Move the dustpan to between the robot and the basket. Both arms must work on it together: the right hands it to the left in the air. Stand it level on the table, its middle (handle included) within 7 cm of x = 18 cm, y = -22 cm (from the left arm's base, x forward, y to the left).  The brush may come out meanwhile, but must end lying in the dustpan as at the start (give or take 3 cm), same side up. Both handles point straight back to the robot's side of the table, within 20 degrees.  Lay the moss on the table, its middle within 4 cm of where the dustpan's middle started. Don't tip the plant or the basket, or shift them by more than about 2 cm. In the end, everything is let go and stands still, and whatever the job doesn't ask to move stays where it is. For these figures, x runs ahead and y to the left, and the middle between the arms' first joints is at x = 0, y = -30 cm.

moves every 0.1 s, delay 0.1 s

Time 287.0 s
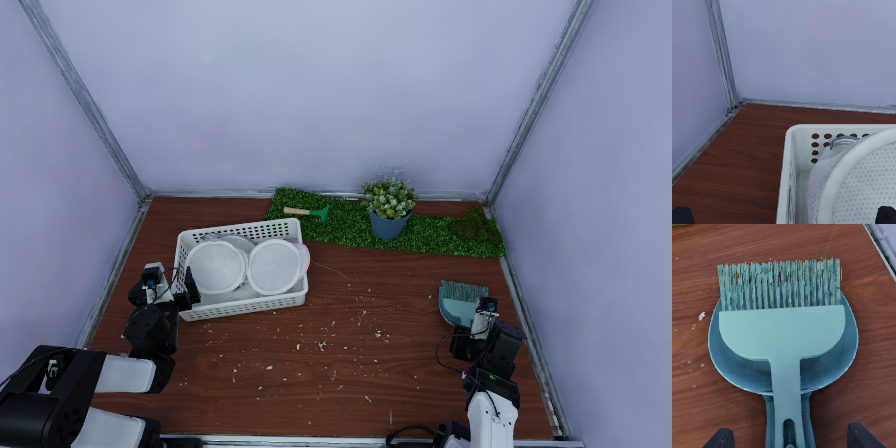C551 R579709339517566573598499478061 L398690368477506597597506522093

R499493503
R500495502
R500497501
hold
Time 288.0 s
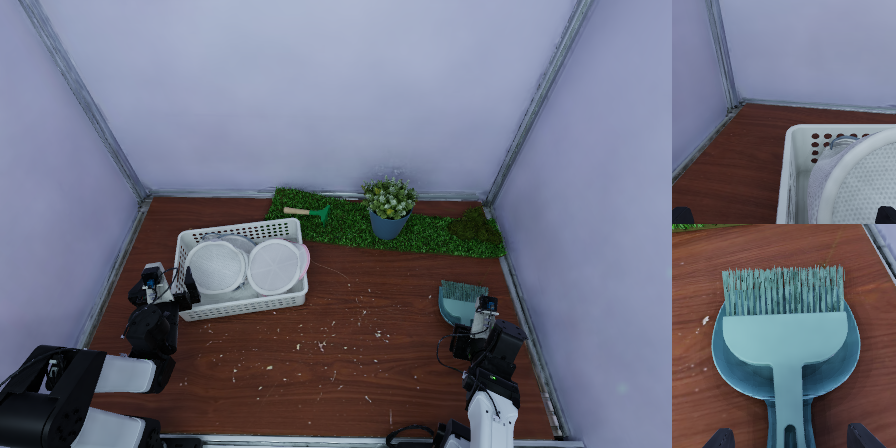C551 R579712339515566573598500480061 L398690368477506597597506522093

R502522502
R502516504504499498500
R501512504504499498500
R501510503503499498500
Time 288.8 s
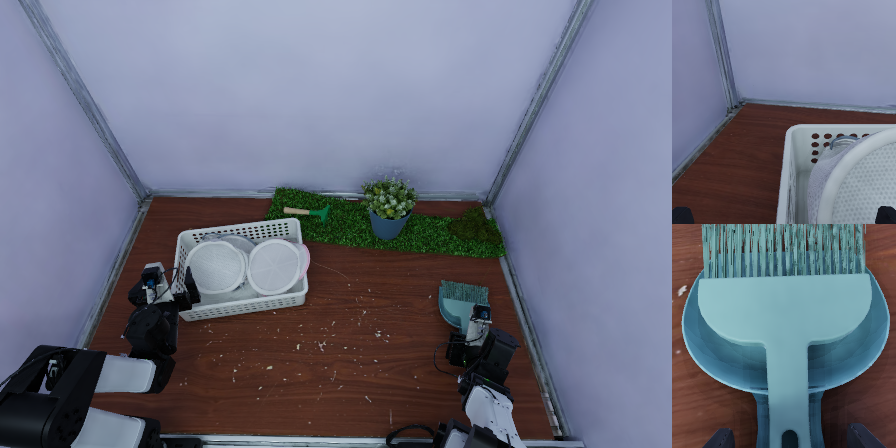C551 R580722340514567573598500481061 L398690368477506597597506522093

R499510500
R499507500
R499505499
R499504498
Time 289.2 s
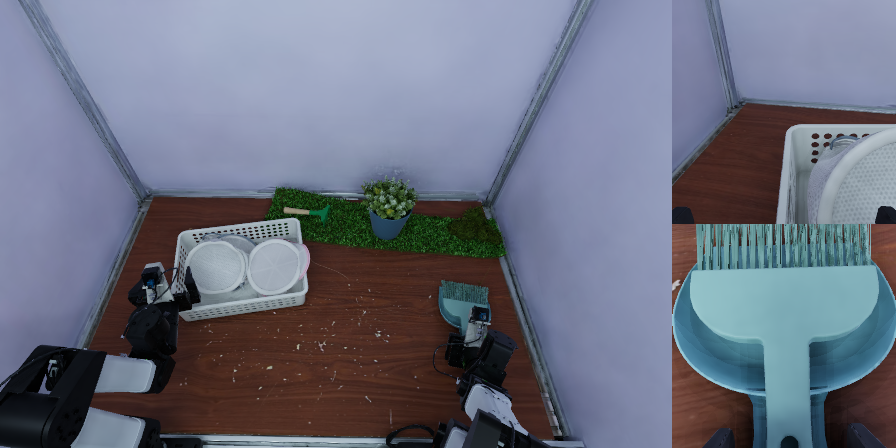C551 R580723340515566574598499481061 L398690368477506597597506522093

R498505497
R498507496
R497507496
R498506496
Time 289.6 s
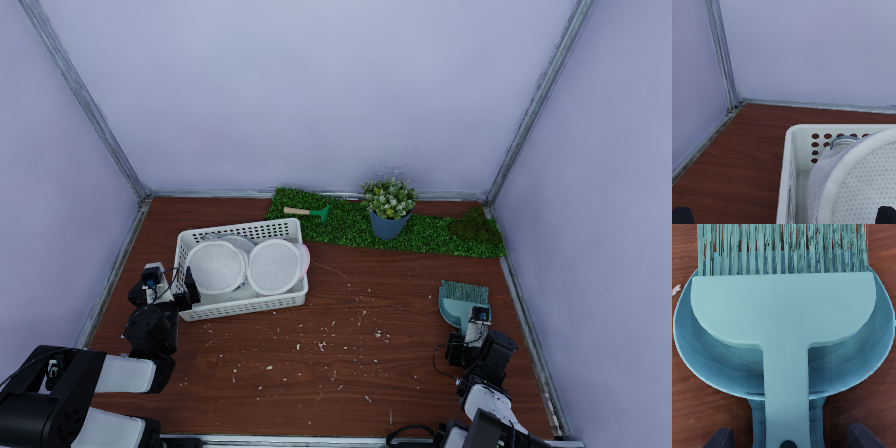C551 R580724340515565574598499481061 L398690368477506597597506522093

R499503498
hold
hold
hold
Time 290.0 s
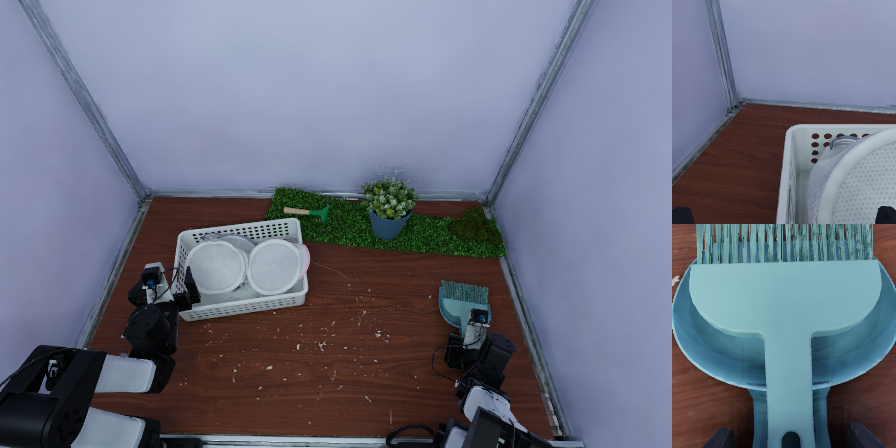C551 R580724340515565574598499481061 L398690368477506597597506522093

R500501500499500501492
R500501500499500501492
R500500500499500501483
R500499500500500500483
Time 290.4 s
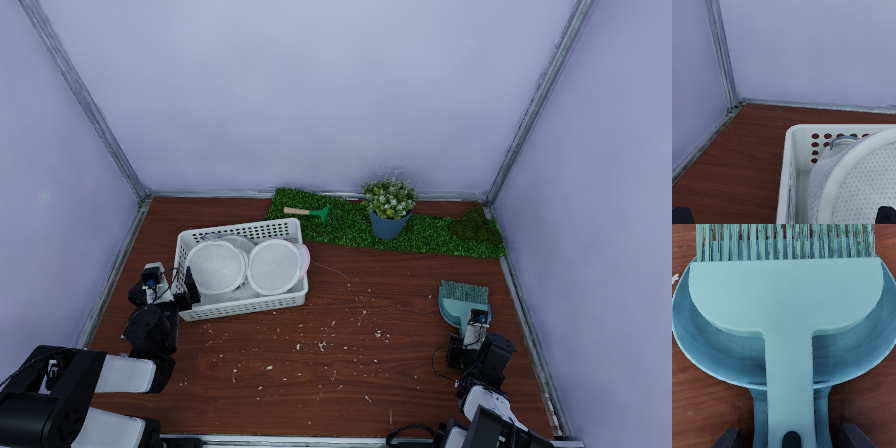C551 R580724339515566574598499481047 L398690368477506597597506522093

R500499500500500500483
R500499500500501500483
R500499500500501500483
R500499500500501500483
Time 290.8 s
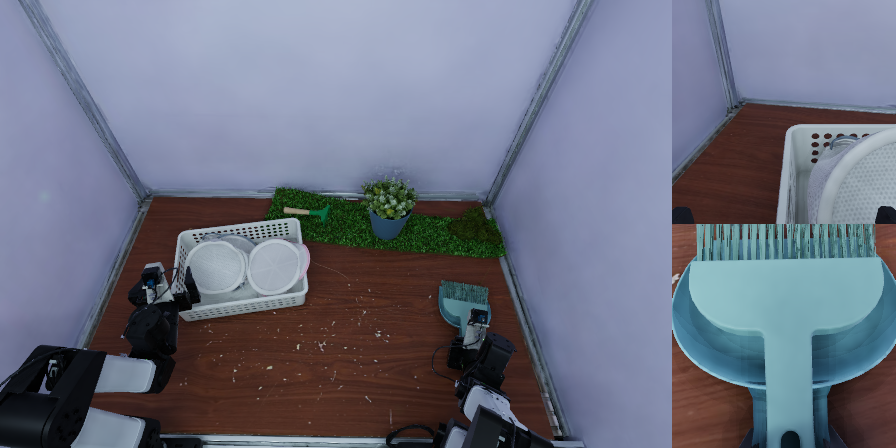C551 R580724339515566574598499481030 L398690368477506597597506522093

R501499500500501500492
R502499500500501500492
R498485500500501500492 L509497491494500495493
R495470500 L519495481489500491493
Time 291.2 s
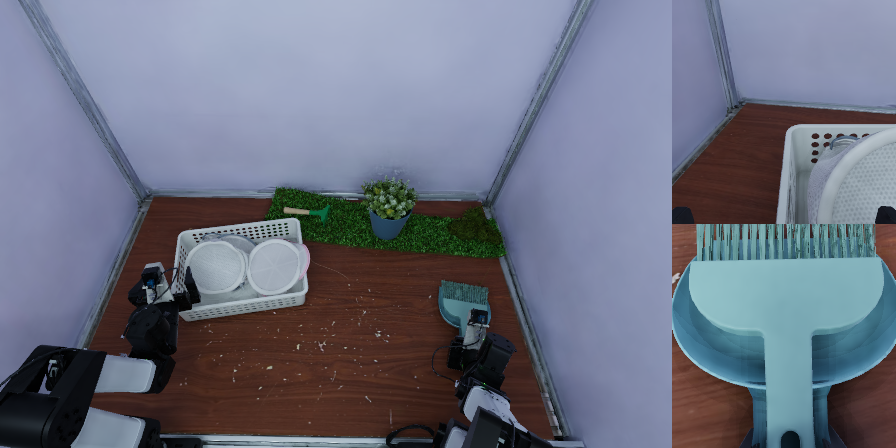C551 R580724339515566574598499481030 L398691368477508597597506522090

R495469500 L518493480489500491500
R487469499500500500490 L518499478484499489492
R479478494496499502490 L518513477476498488493
R480485493495499502490 L516515479478498490500
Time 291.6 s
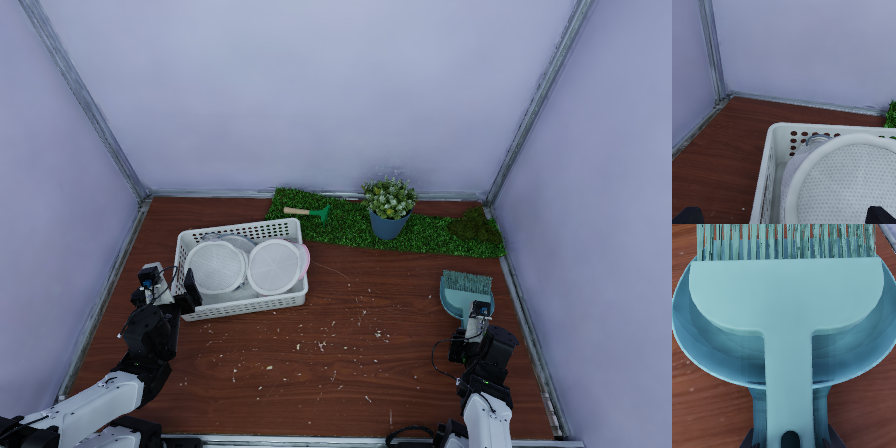C551 R575713340514564576599498484030 L406685361482517597598496519080

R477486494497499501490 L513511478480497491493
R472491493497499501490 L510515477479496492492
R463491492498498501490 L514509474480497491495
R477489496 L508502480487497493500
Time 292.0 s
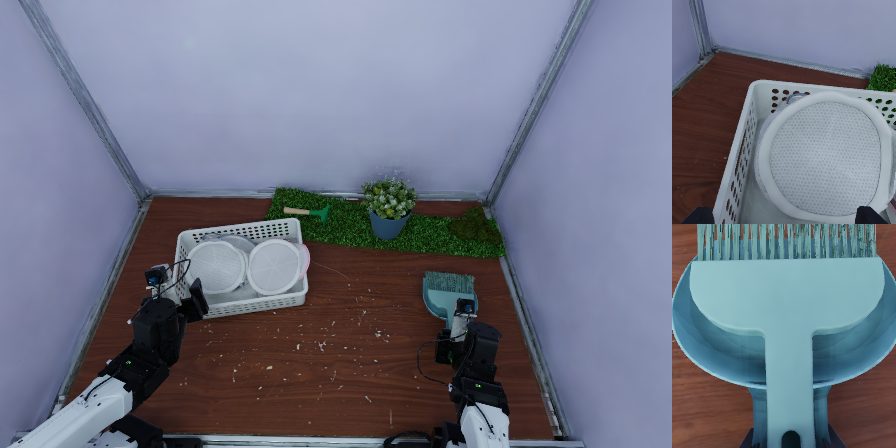C551 R563710338506566575600499492030 L413686356486535593598490519072

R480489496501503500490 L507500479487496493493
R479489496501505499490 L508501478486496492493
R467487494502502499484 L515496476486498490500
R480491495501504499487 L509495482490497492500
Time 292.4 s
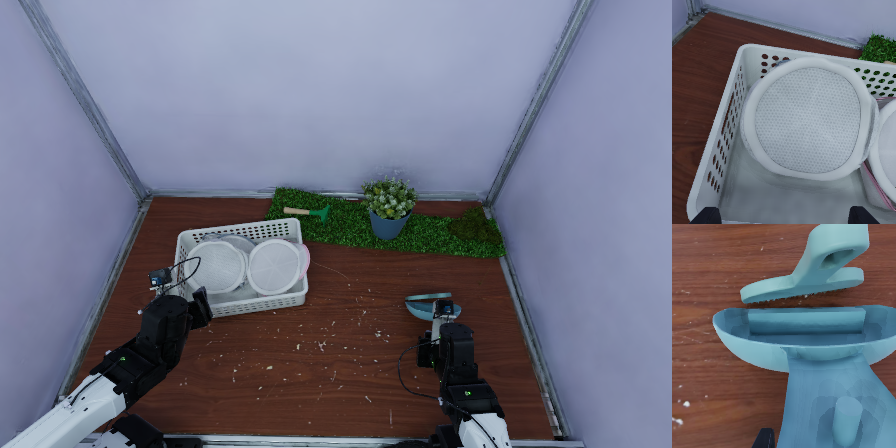C551 R551707336501566575600500499015 L418686351490547588597485520066

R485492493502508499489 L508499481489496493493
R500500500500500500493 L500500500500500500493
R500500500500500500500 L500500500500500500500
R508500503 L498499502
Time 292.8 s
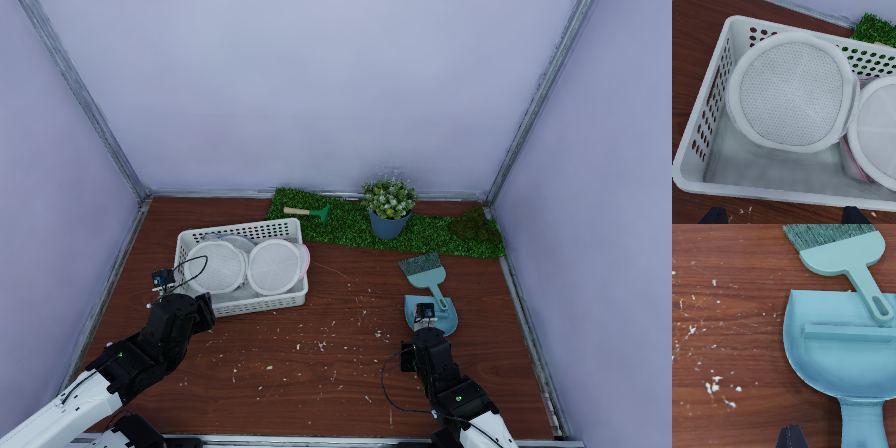C551 R548706335502566575600500497000 L420686348491552585596482521059

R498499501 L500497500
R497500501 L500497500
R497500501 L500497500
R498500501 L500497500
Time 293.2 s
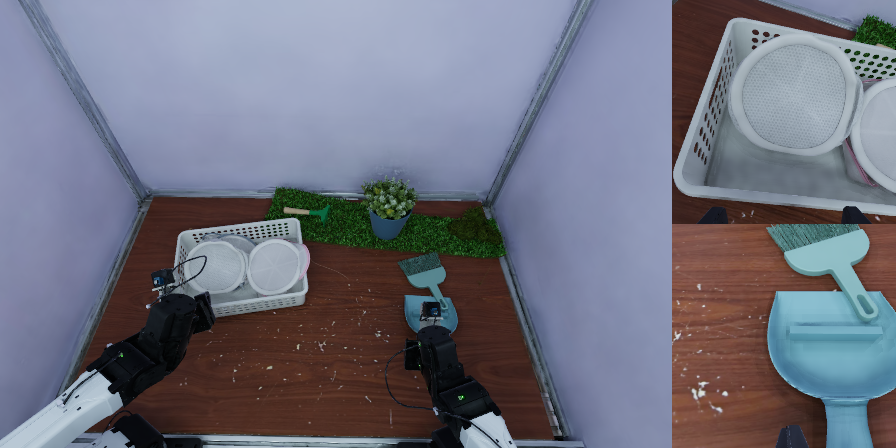C551 R548706335501566575600500498000 L420686348491552585596482521059

R498500501 L500497500
L500497500
L500497500
L500497500
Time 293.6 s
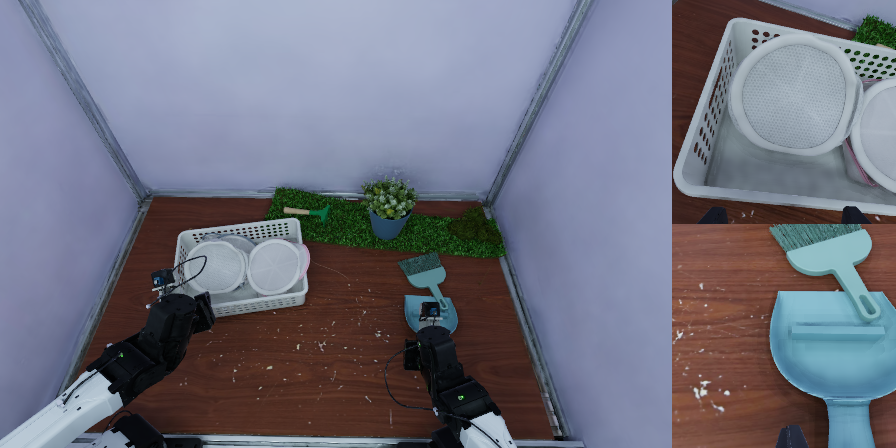C551 R548706335501566575600500498000 L420686348491552585596482521059

L500497500
L500497500
L500497500
hold
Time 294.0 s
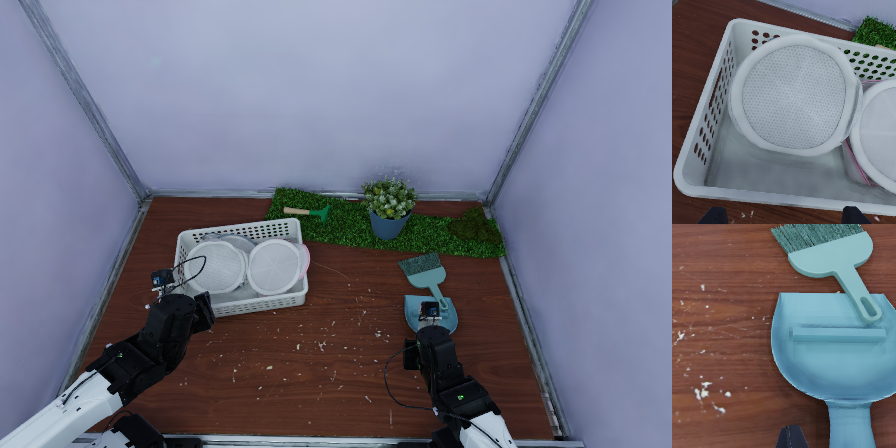C551 R548706335501565576600500499000 L420686348491552585596482521059

hold
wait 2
R507502513496497499514
R513504526493494499511
R518503536491492499508
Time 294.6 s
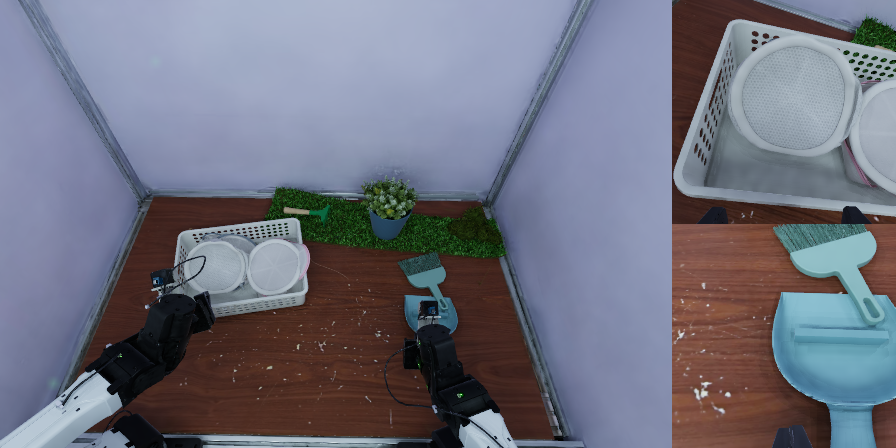C551 R551709337503570571600498498012 L420686348491552585596482521059

R511494544494486500510
R506487548497482501511
R506486549498482501506
R509489548497483501512
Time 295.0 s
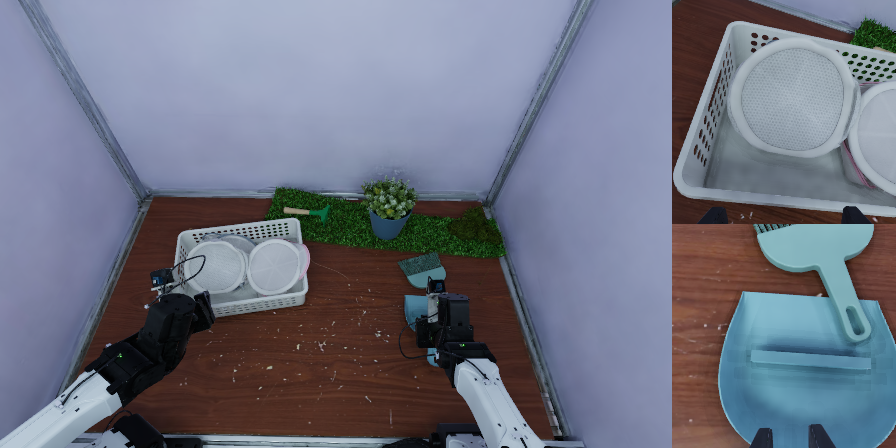C551 R558712349499579561600497506022 L420686348492552585596482521059

R511492545495484501512
R511495542494484501506
R512499539492485500511
R512504534490486500511
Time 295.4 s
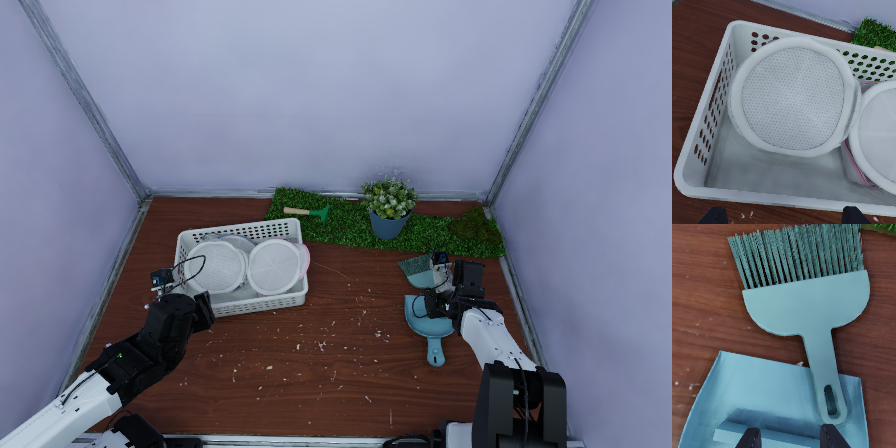C551 R563711366493583556598496518038 L420686348491552585596482521059

R510506526489487501506
R507513515491491502500
R502518505493493503500
R499521499494495503500
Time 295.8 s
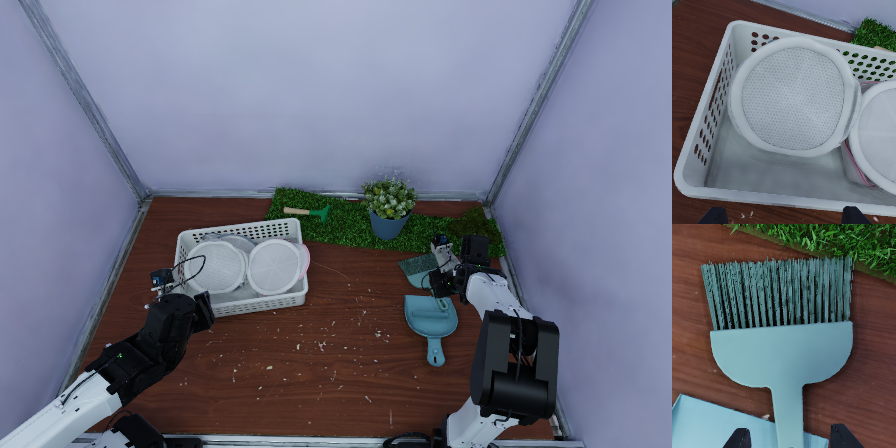C551 R567714374490587549596496527044 L420686348491552585596482521059

R499514499496497503500
R500510502499499503500
R500508503500499503500
R500510503500500503500
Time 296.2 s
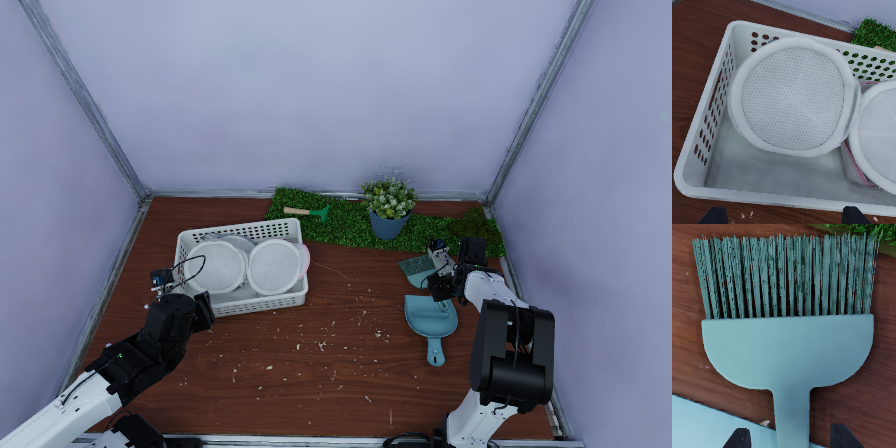C551 R567718375489588547595496530044 L420686348491552585596482521059

R500513500499500504500
R500513499498500504500
R500513499498500504500
R500512499498500503500
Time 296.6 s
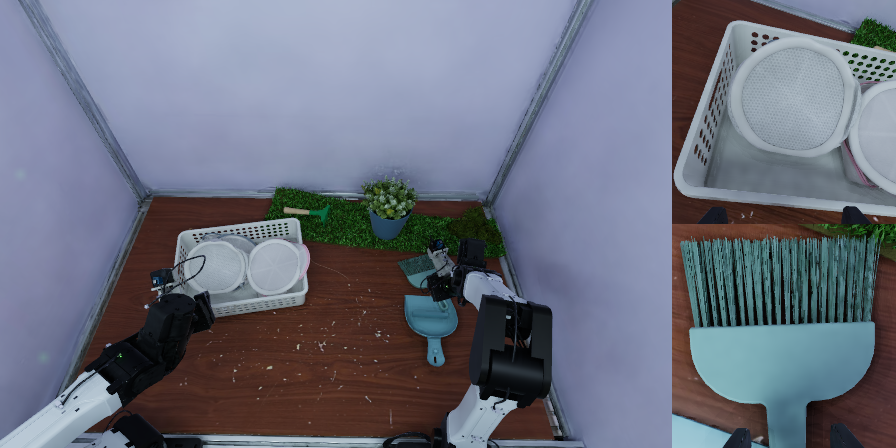C551 R568721376489588547595497530044 L420686348491552585596482521059

R499509499498499503500
R499507497498499503500
R499505496498500503500
R499504496498500504500
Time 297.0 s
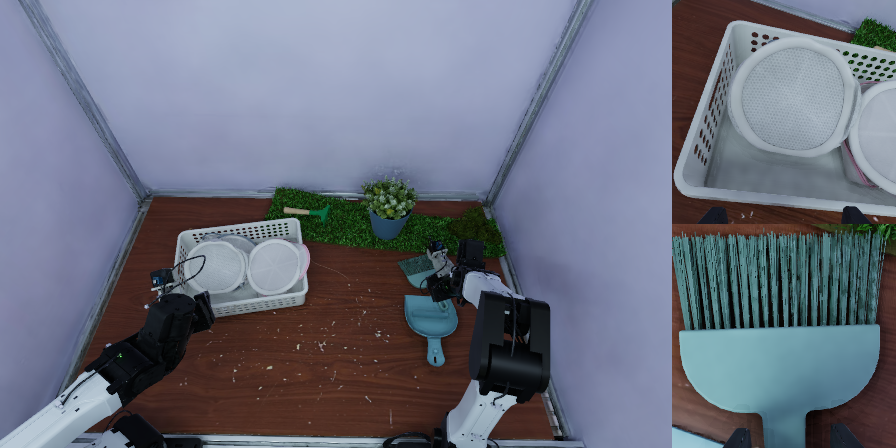C551 R568723377489587547595496530044 L420686348491552585596482521059

R499504496498500504500
R498505496498500504500
R498505496498500503500
R498504496
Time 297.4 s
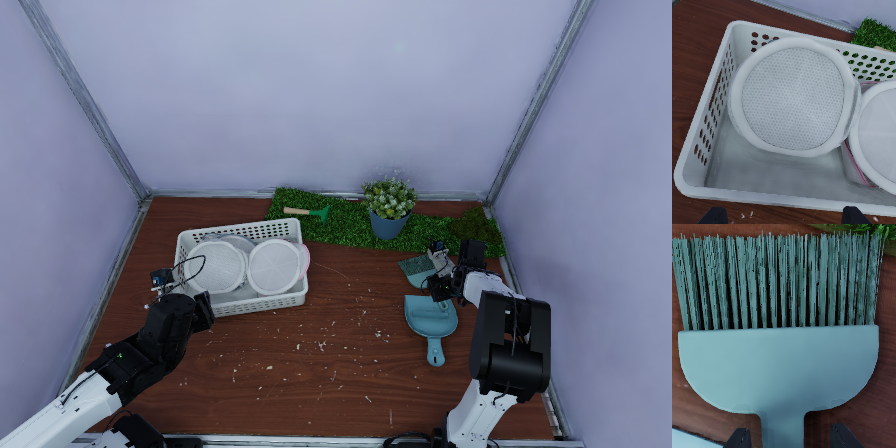C551 R568723376487587547595498530044 L420686348491552585596482521059

R499502497
R499501497
R500501498
R499501498
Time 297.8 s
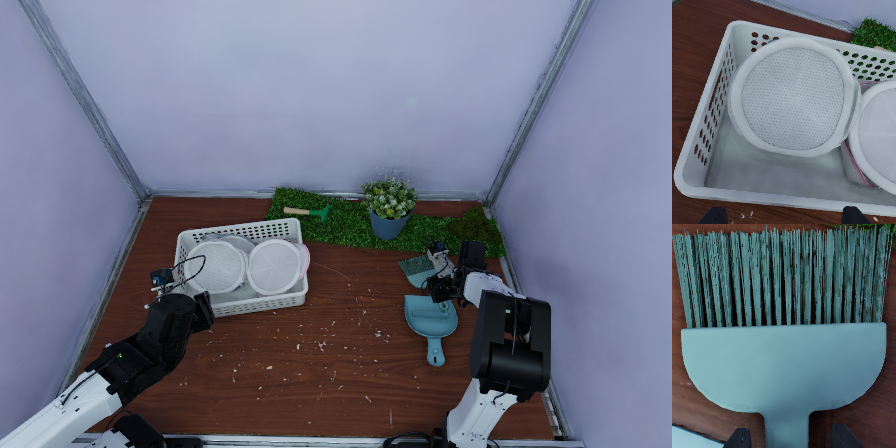C551 R567723376486587547595499530044 L420686348491552585596482521059

R500501498
hold
hold
hold
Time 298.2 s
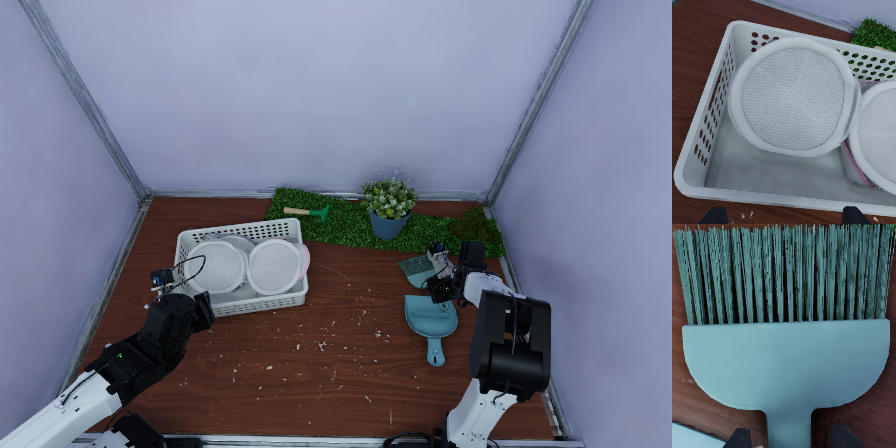C551 R567724376486588546595500530044 L420686348491552585596482521059

hold
R500502501
R500505502
R500507502
R499507504
R500503505
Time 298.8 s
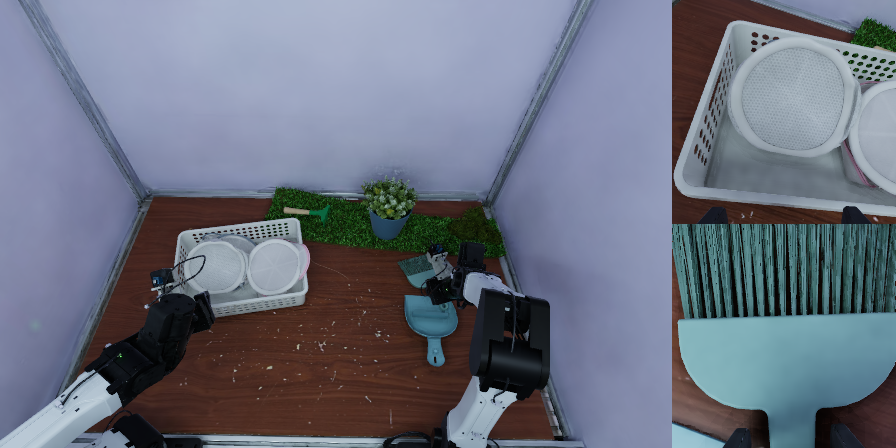C551 R567726375485589544595501530044 L420686348491552585596482521059

R500499507
R501498506503501499492
R500498506502501499492
R501499505502501499483
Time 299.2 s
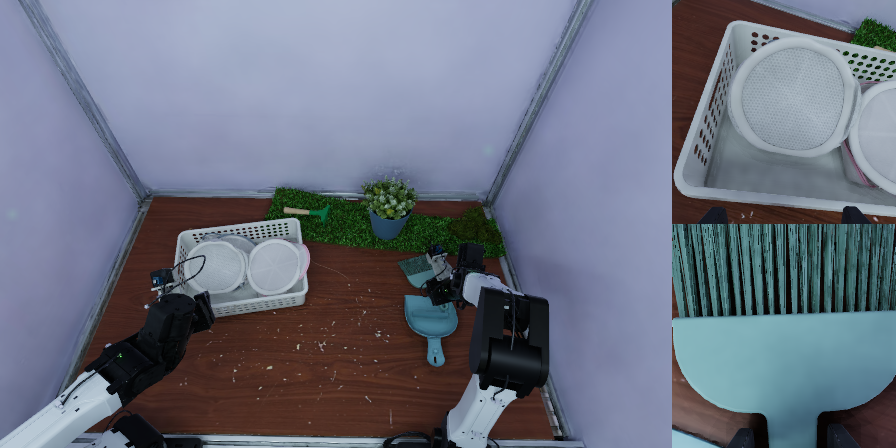C551 R567726375485588544595501530036 L420686348491552585596482521059

R501498505502501499483
R502498505502501499483
R502498504502501499483
R502498503501500499492
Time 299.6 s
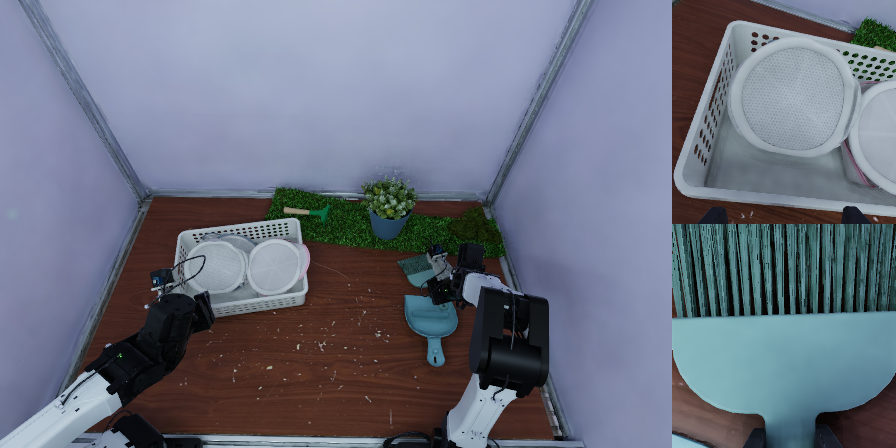C551 R567726376486588545596501529027 L420686348491552585596482521059

R501499502501500499492
R501486504504500499492
R502474506508500498490
R501463505510501498490
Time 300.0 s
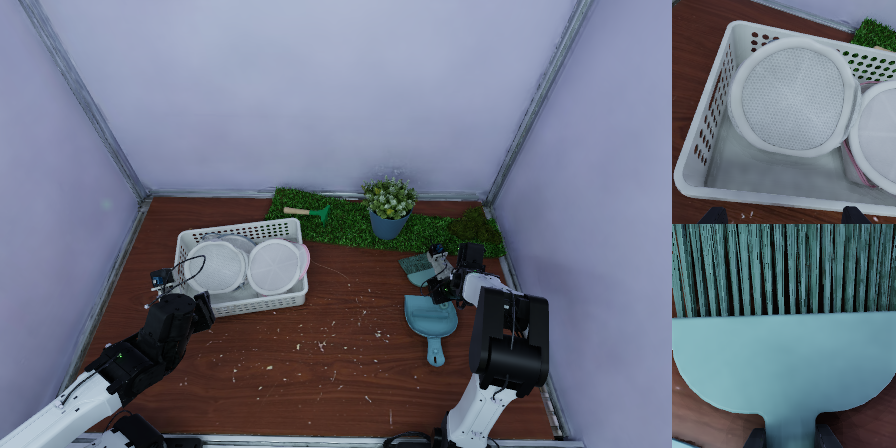C551 R568726376486588546596500529027 L420686348491552585596482521059

R501454504513502497490
R497460488509507498490
R493473472504512500490
R493485474501510501490
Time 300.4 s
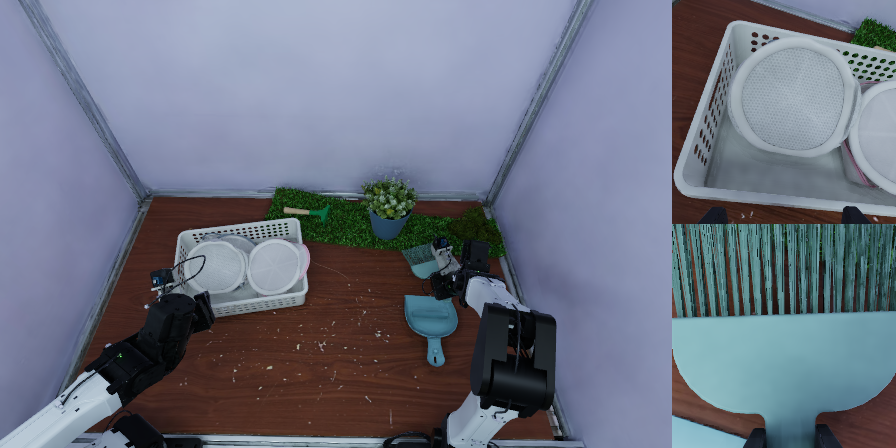C551 R567715374491583555597495524027 L420686348491552585596482521059

R493490470499513502490
R494491466498515502490
R493492467498514501490
R493490465498515502490
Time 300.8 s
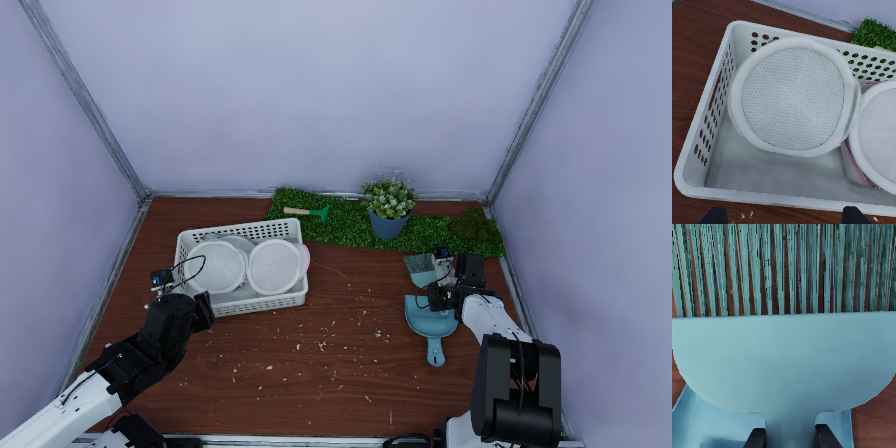C551 R564714364496584554599497512027 L420686348491552585596482521059

R495492465498516502490
R496496466497514502490
R497498469497512501490
R498501474497509500490
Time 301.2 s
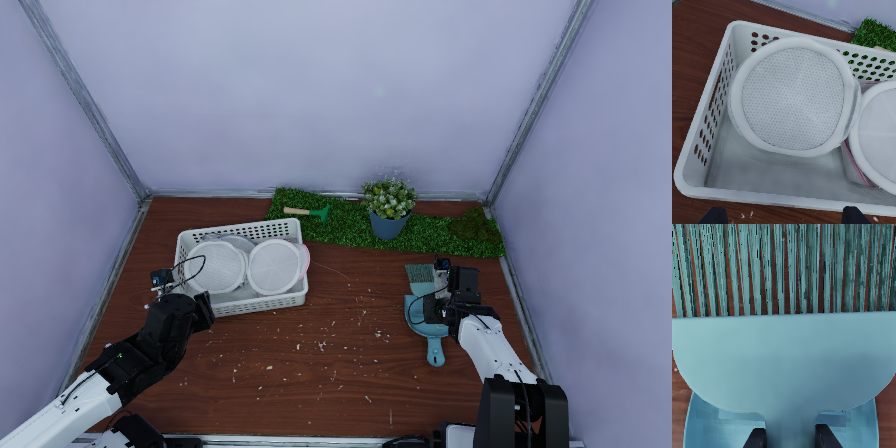C551 R562712355500584554600499500027 L420686348491552585596482521059

R498503475497507500490
R499502480498506500490
R500502484499504500490
R500502487
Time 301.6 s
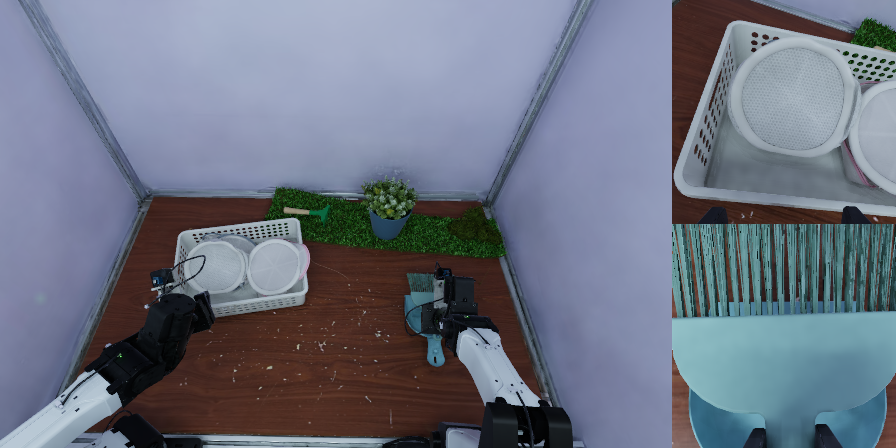C551 R561714349503586551600500495027 L420686348491552585596482521059

R500502488
R499501489
R499501490
R499501490
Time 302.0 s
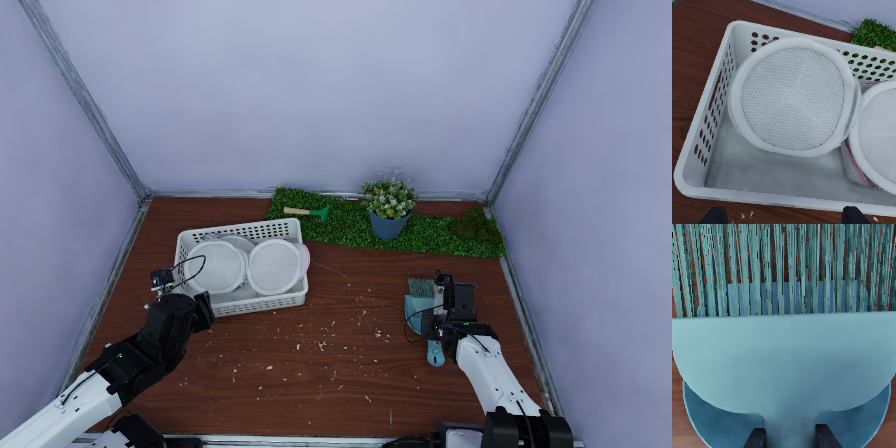C551 R560715346503586551600501494027 L420686348491552585596482521059

R499500492
R500497496
R500496498
R500496499
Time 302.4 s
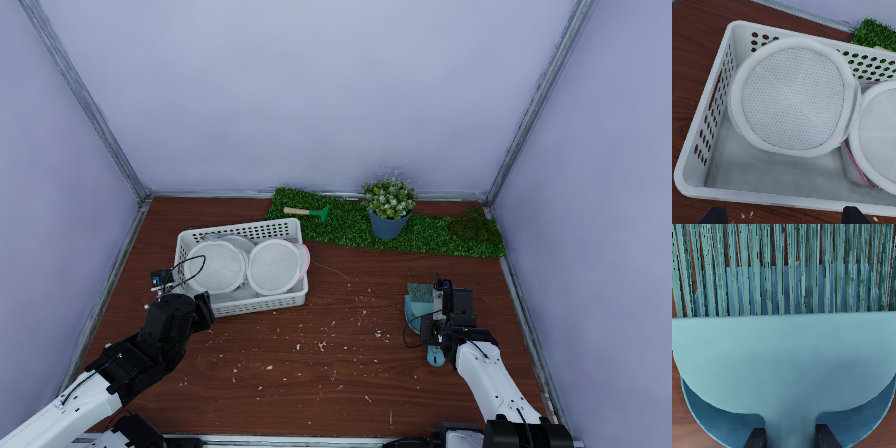C551 R560716344503586550600501494027 L420686348491552585596482521059

R501496499
R501496499
R500496499
R500498499
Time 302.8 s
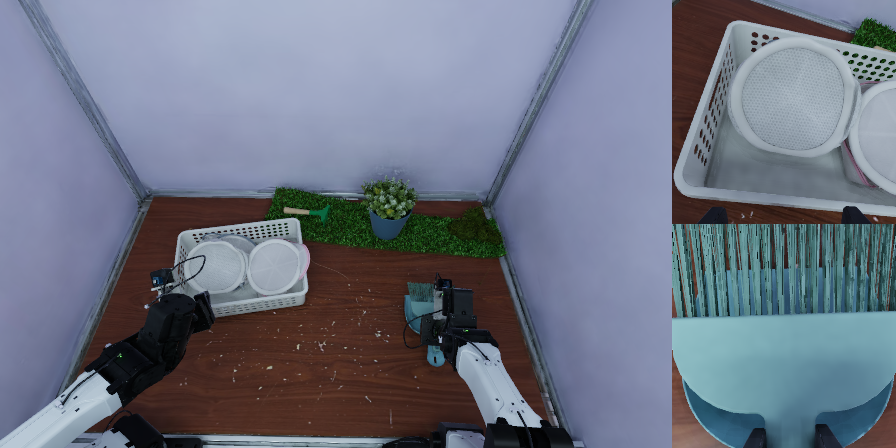C551 R560715344503586552600500493027 L420686348491552585596482521059

hold
R500501498
hold
hold
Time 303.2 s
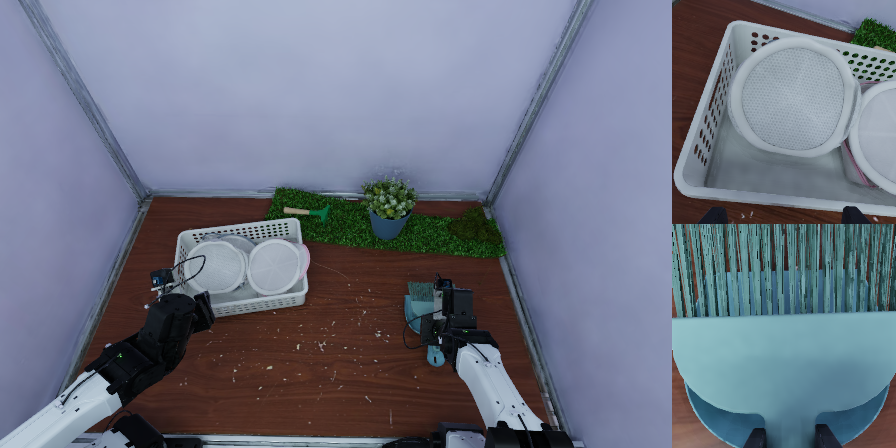C551 R560715344504586551600500493027 L420686348491552585596482521059

hold
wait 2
R500503499
R499507497498500500490
R499509498
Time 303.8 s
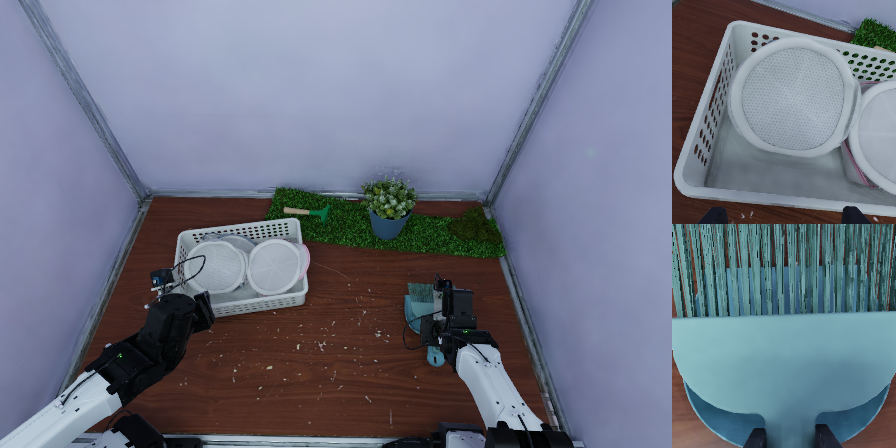C551 R560716343504586550600500493027 L420686348491552585596482521059

R500509500
R501510502
R501510503
R501508505
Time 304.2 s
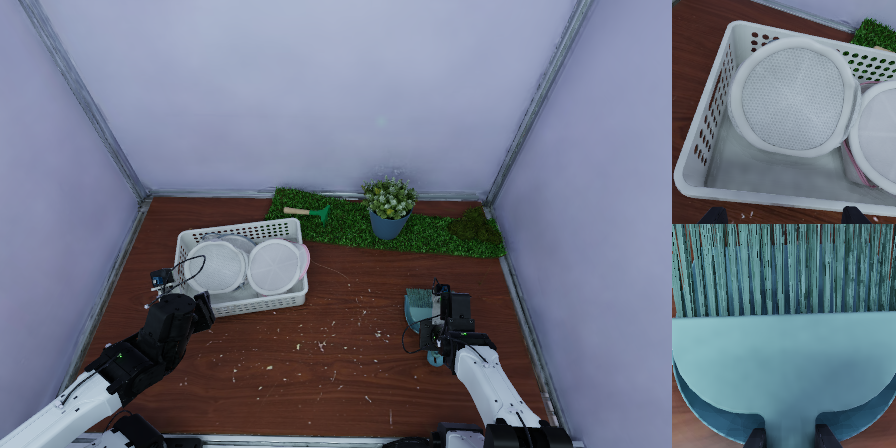C551 R560719341503588548600499494027 L420686348491552585596482521059

R501507506
R501504506
R501502507
R501500506
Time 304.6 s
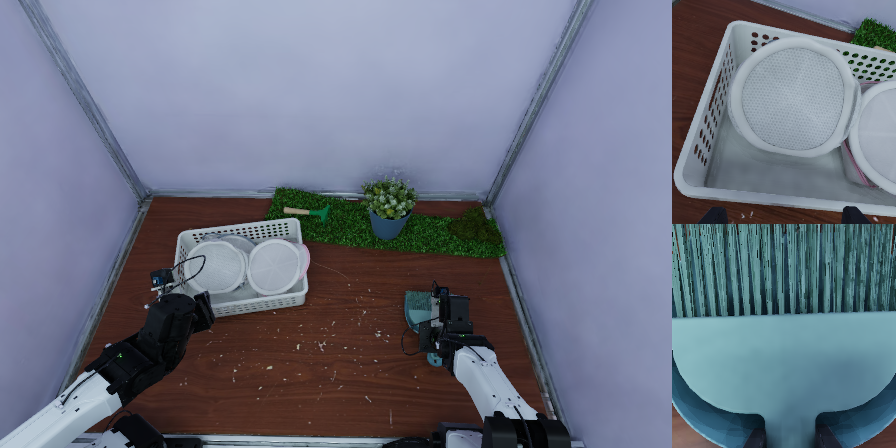C551 R560721341503587548600499494027 L420686348491552585596482521059

R501500506
R501501505
R501501504
R501500504
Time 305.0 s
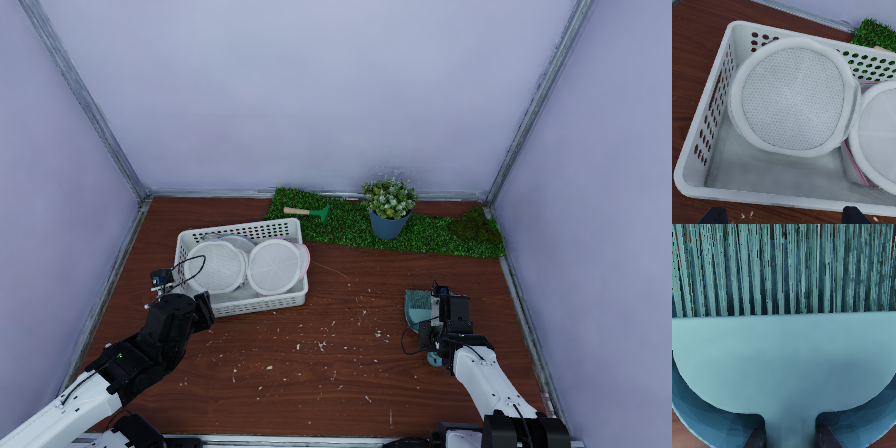C551 R560721342504587549600500494027 L420686348491552585596482521059

R501500502
hold
hold
hold
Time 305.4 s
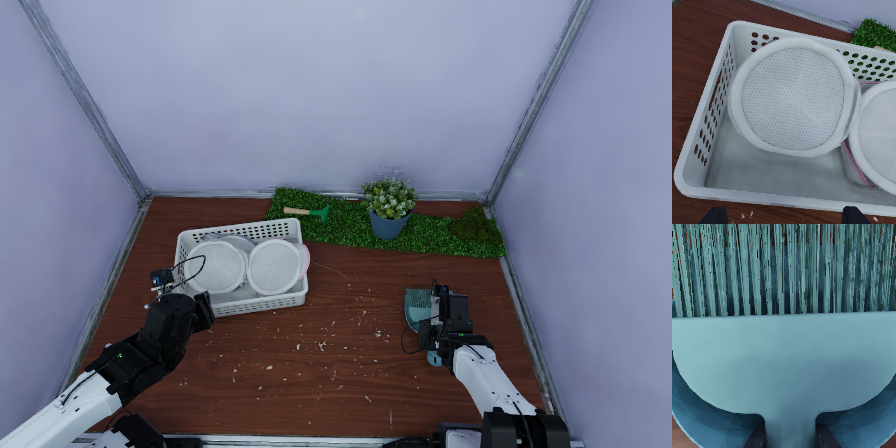C551 R560721343504587550600500494027 L420686348491552585596482521059

hold
hold
R500500500500500500514
R499500500500500500507
R500500500
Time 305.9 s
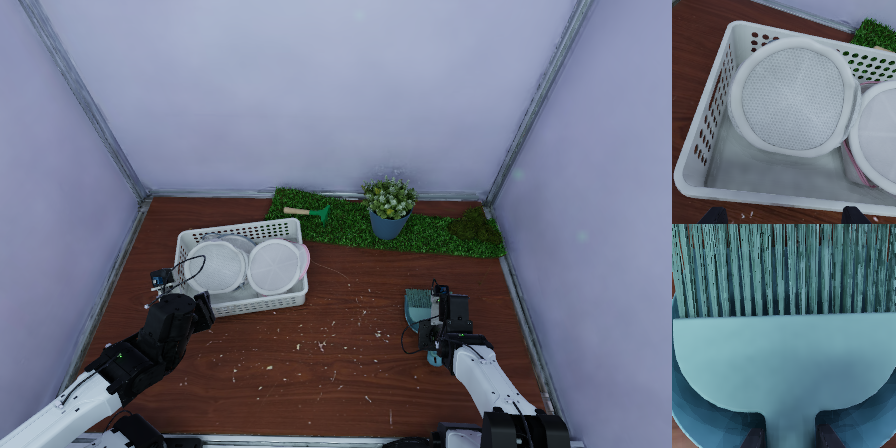C551 R560721343504586550600499494035 L420686348491552585596482521059

hold
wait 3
R500491499
R500481499
R499479492505500500510
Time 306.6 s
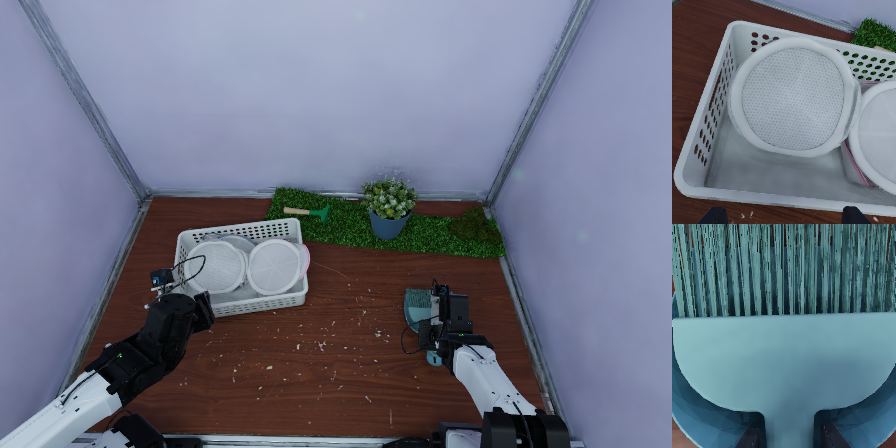C551 R560721342504587549600499494034 L420686348491552585596482521059

R499478487512500499510
R499488477517500499521
R499499471517500499515
R499501481513500499508
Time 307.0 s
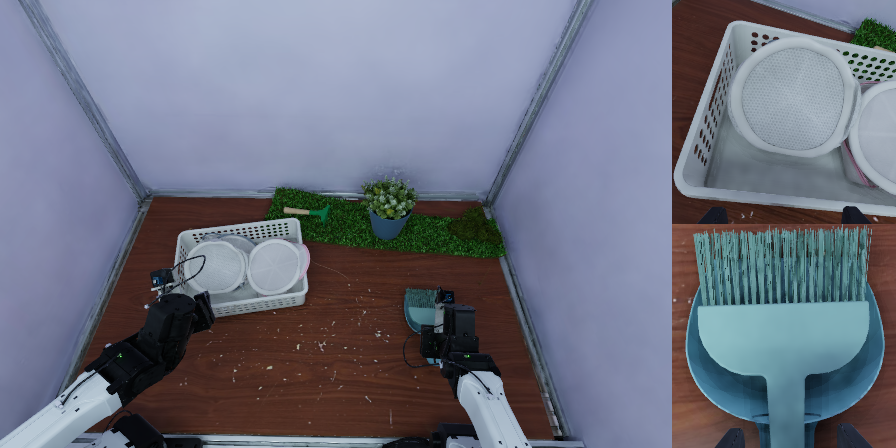C551 R560716336505578562600499493058 L420686348491552585596482521059

R499504494511500499500
R499508500509500499500
R499513500508500499500
R500507503509500500500
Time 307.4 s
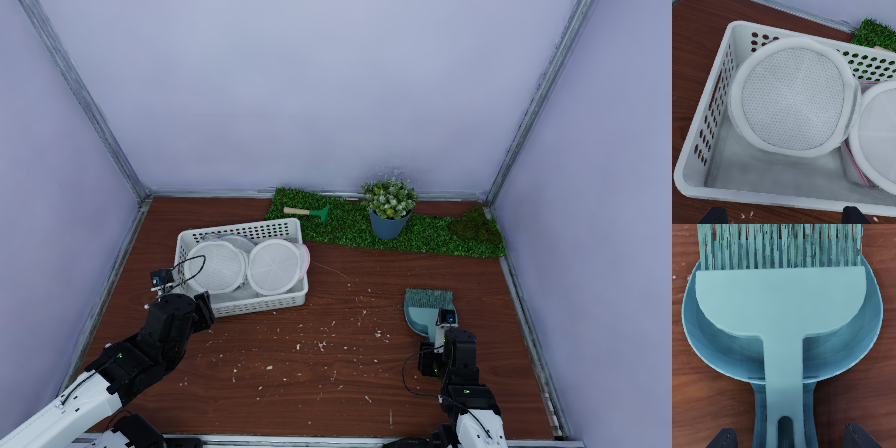C551 R560722331506574567600499493058 L420686348491552585596482521059

R500498510510500500500
R500496511510500500500
R499498510508500500500
R500500508507500500500
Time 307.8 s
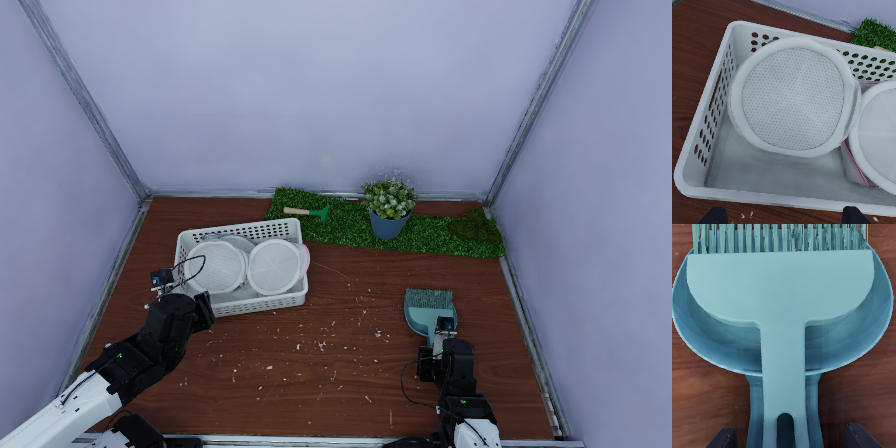C551 R560723332506570572600499493058 L420686348491552585596482521059

R500501508507500500500
R499498507507500500500
R499495507506500500500
R499492507506500500500
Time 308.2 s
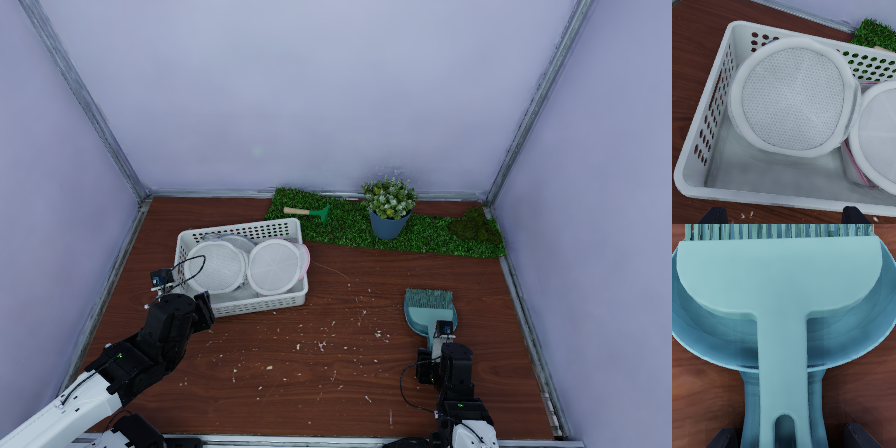C551 R560726333506568573600499493058 L420686348491552585596482521059

R499492506505500500500
R499494505504500500500
R499494505503500500500
R500495504
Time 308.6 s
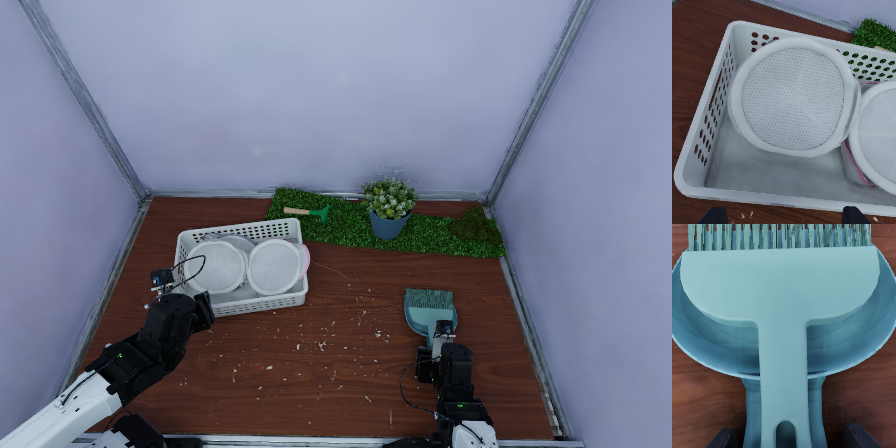C551 R560725333506566575600499493058 L420686348491552585596482521059

R500496503
R500497502
R500498501
hold
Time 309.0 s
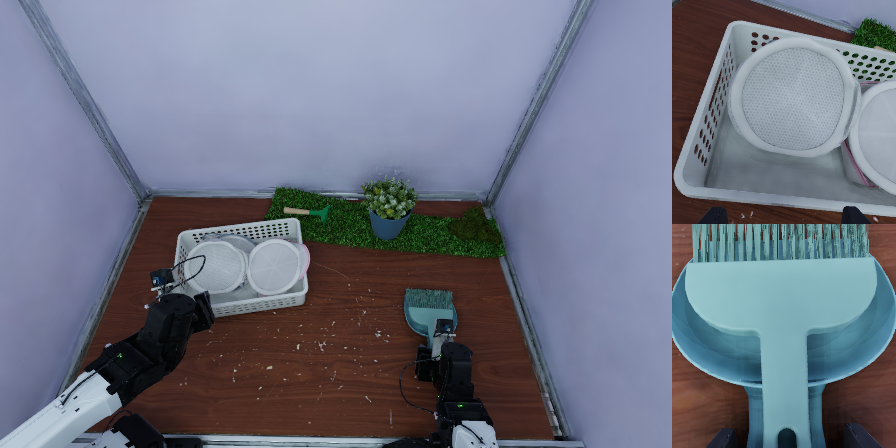C551 R560724334506565575600499493058 L420686348491552585596482521059

hold
R500500500500500500492
R500500500500500500492
R500500500500500500483
R500500500500500500483
R500500500500500500483
